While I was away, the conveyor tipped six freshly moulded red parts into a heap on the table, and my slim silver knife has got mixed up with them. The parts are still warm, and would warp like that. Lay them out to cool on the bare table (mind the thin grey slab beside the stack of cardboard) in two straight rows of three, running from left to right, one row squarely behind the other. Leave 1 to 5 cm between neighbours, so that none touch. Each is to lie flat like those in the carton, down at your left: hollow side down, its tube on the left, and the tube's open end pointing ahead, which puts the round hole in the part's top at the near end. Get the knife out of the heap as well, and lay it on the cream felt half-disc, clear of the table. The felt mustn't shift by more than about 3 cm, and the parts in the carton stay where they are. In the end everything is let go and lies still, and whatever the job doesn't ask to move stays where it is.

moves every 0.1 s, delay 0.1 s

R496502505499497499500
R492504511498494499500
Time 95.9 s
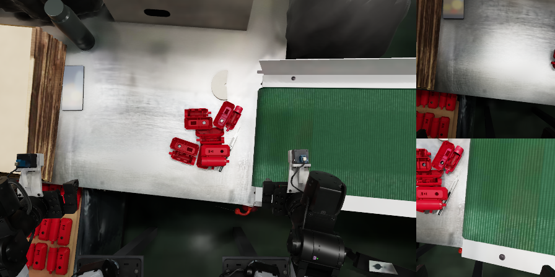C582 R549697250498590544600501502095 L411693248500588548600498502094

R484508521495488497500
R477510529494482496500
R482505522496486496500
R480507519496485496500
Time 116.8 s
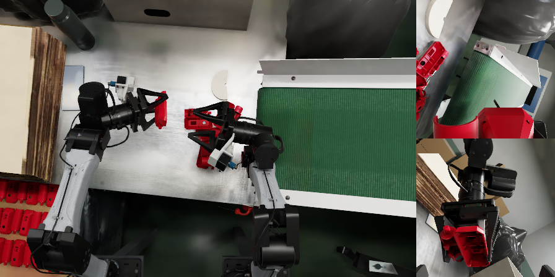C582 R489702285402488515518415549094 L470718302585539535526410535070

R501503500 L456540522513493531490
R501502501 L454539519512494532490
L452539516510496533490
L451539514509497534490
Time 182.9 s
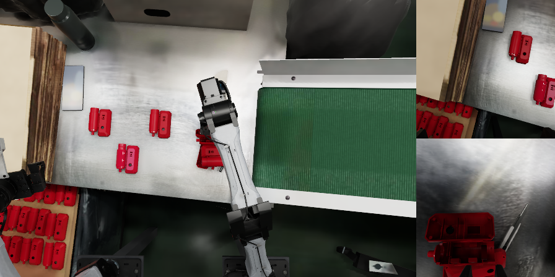C582 R511746290504600504600496498021 L388699257491587549598501517094

R512486490497497503500
R509486490498497503500
R507485490499497503500
R507485490499497504500
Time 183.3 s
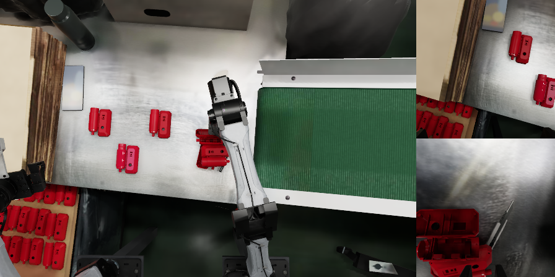C582 R515746289504600501600496499021 L388699257491587549598501517094

R508484490499498504500
R508485490498498504500
R506487490498498503500
R502488490499497503500
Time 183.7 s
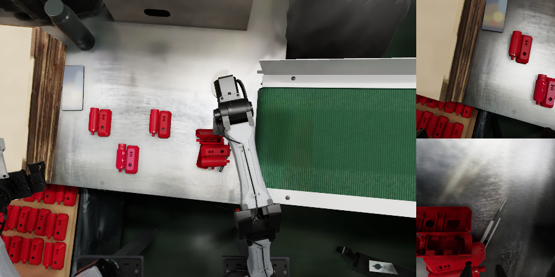C582 R518745289503600501600497499021 L388699257491587549598501517094

R500488492500497503500
R499488492500498503500
R498487493500498503500
R499488493500498503500
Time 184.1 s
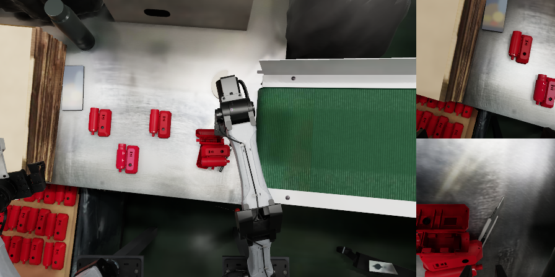C582 R518744288503600500600497499021 L388699257491587549598501517094

R498488493500498503500
R499489494
R500493495
R500499496
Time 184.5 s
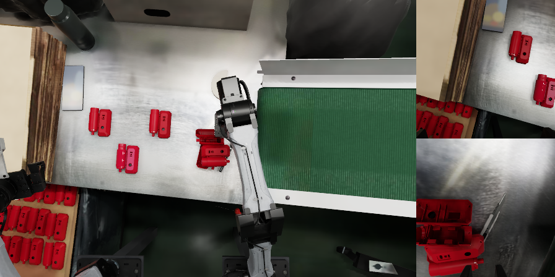C582 R518741287501600501600499501021 L388699257491587549598501517094

R500502498
R500503499
hold
R500502501
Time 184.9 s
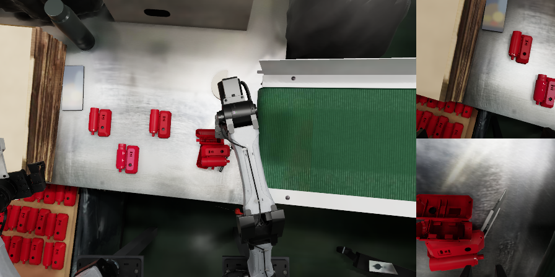C582 R518741286500600500600500501021 L388699257491587549598501517094

R500502501
R500502501
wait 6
R499512502500500500486
R498523503500500500486
R497535503501500500494
R495540505
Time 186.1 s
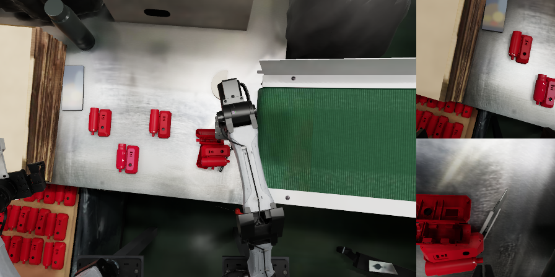C582 R518746285501600497600499501004 L388699257491587549598501517094

R494533508504500500500
R494525512506501501500
R495521514507501501500
R496525510505501501500
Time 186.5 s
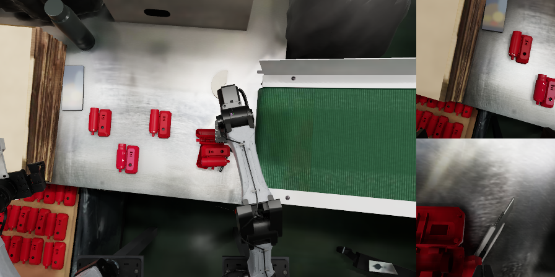C582 R518757285501600497600499501003 L388699257491587549598501517094

R496527508504501500500
R496525508503501500500
R496525507
R490520507
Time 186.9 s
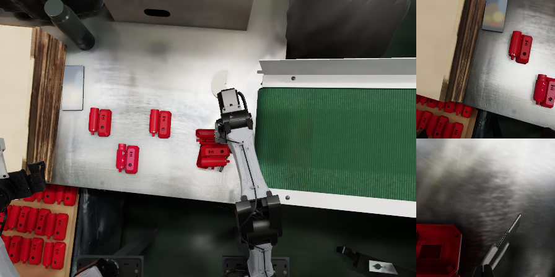C582 R518764285500600499600500501003 L388699257491587549598501517094

R484516505
R478511504
R474507504
R473504506
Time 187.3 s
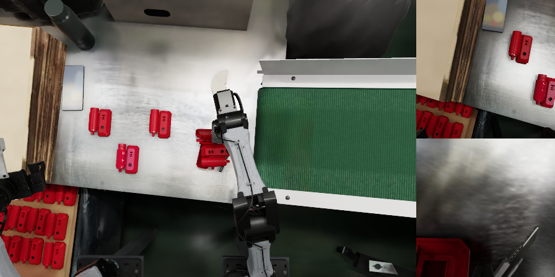C582 R515767286500600499600500501003 L388699257491587549598501517094

R474503506
R475504503
R476504501
R477504499
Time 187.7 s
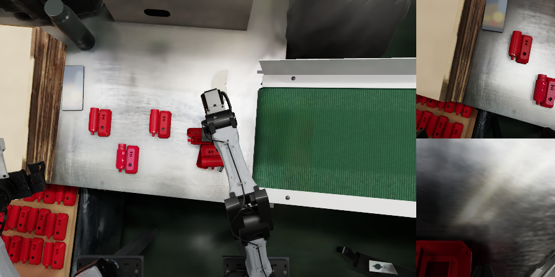C582 R508767287500600501600500502003 L388699257491587549598501517094

R478504499
R486494499
R493485499
R500475497499498500500
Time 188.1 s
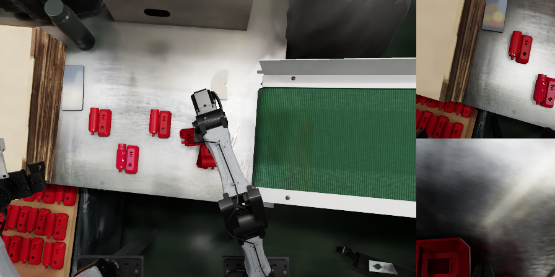C582 R503766287500600501600500502003 L388699257491587549598501517094

R503469495499495501500
R504471491499487502500
R503468492502480504500
R503468494504475505500
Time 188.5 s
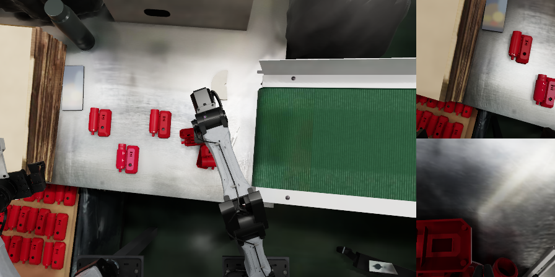C582 R503761285499600499599501511003 L388699257491587549598501517094

R504471492504473505500
R504478490503471505500
R503482488503471505500
R503482488504470505500
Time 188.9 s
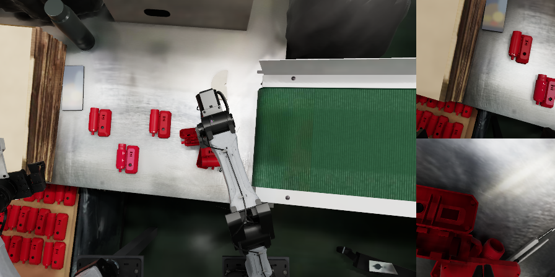C582 R505755283495600501593504535003 L388699257491587549598501517094

R502480490505470506500
R500479493507470507500
R500480494508470507500
R500481493508470506540
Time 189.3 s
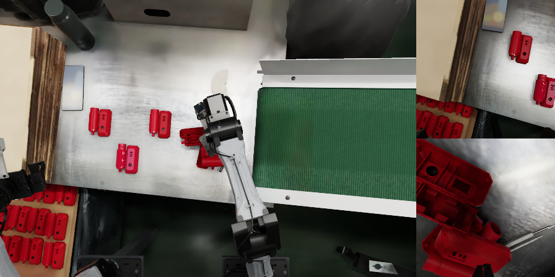C582 R507751279491600501580507560003 L388699257491587549598501517094

R499482493508469506540
R499482493509469506540
R499482492509470506540
R499482492509470506540
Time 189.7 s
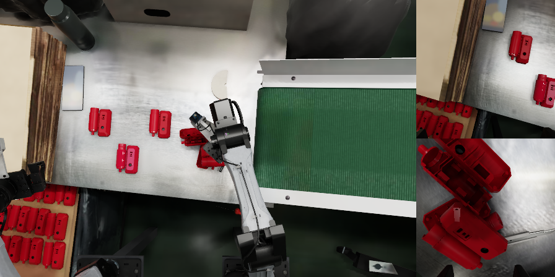C582 R508748276487599503563506578061 L388699257491587549598501517094

R499482492510470506524
R499484491510470506509
R498485490510470506500
R498484491511470506500
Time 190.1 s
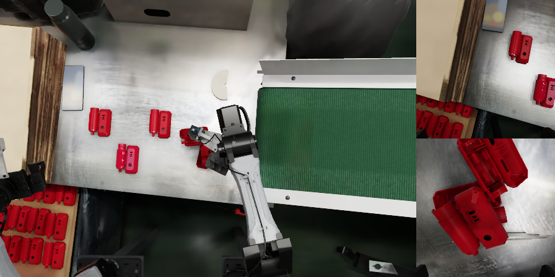C582 R510744272482598505539503592094 L388699257491587549598501517094

R497485491511470506500
R497486492511473506500
R496487493510476505500
R496489494509480505500
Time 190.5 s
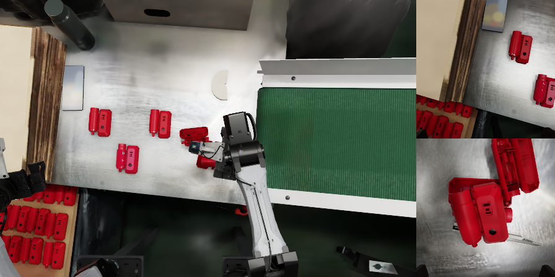C582 R511741269477597508511495599094 L388699257491587549598501517094

R496490496508483504500
R496491496506486504500
R496492498505490504500
R495493499503494504500
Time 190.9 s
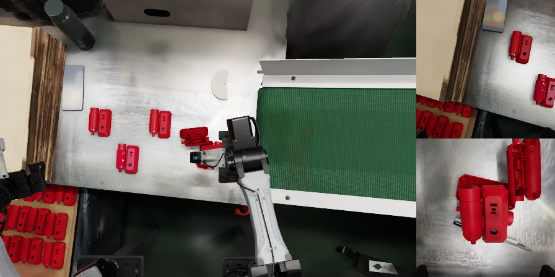C582 R511740267475596509498490600094 L388699257491587549598501517094

R496494500502497503500
R496494500502498503500
R496494500502499503500
R496494500502499503500
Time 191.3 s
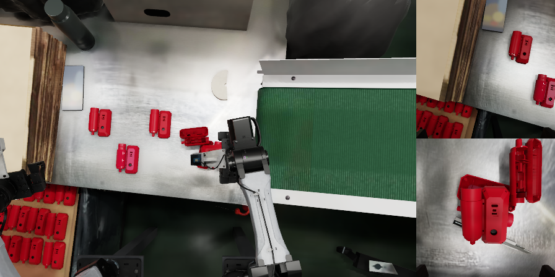C582 R511740267473596509495489599094 L388699257491587549598501517094

R496494500502499503500
R497496500
hold
hold
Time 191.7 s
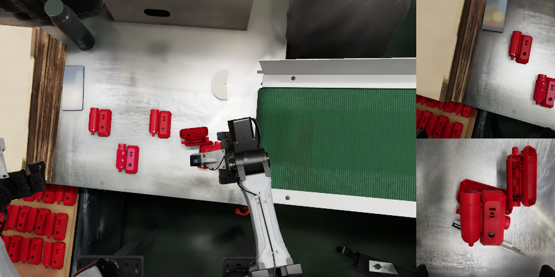C582 R510738267471595511494487599094 L388699257491587549598501517094

hold
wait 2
R499509502
R497518504499501500500
R495531505498501501500
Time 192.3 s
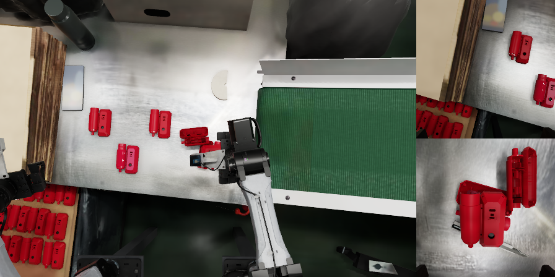C582 R510740267471595510494487599094 L388699257491587549598501517094

R492540507498501502500
R492539507497501502500
R491539508498501502500
R491533508
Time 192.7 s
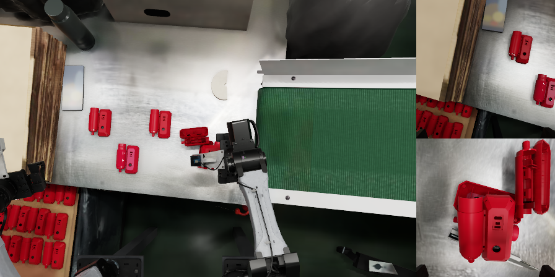C582 R509750268469595509494489599094 L388699257491587549598501517094

R491527507
R491525506
R490523505
R490522503
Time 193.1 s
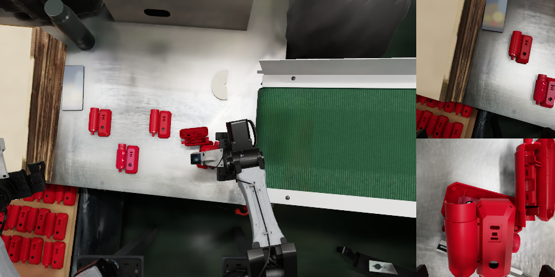C582 R508755270468594511495487599094 L388699257491587549598501517094

R490521501497501500500
R491520501496501500500
R492520500496501500500
R492520499496501500500
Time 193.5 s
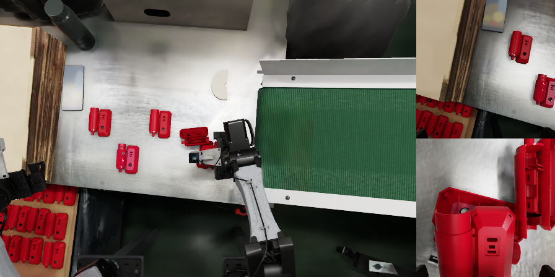C582 R507758271468594511495486599094 L388699257491587549598501517094

R492519498497501500500
R492517497497500500500
R493515497497500500500
R494512498496500500500
